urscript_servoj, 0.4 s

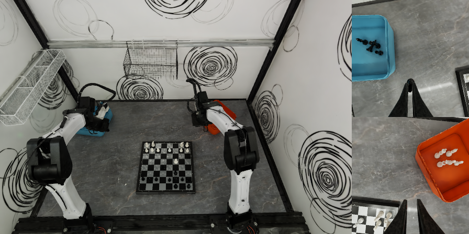R joints 14 117 96 -44 3 7, 477 -199 109, 41 5 -91, 11 -99 0, 18. L joints 3 108 83 -40 8 13, 454 304 115, 43 -12 -89, -21 -98 3, 8. Camera -135 -55 896, 64 -2 -77, -2 -100 0
servoj([0.2368, 2.0476, 1.6688, -0.7733, 0.0565, 0.1162]) # right
rq_move(203) # right
servoj([0.0600, 1.8798, 1.4521, -0.6932, 0.1479, 0.2222]) # left
rq_move(232) # left

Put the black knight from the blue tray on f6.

servoj([0.1402, 2.1326, 1.7971, -0.7738, 0.0553, 0.1009]) # right
rq_move(205) # right
servoj([-0.0502, 1.7099, 1.2951, -0.6422, 0.1045, 0.1638]) # left
rq_move(244) # left
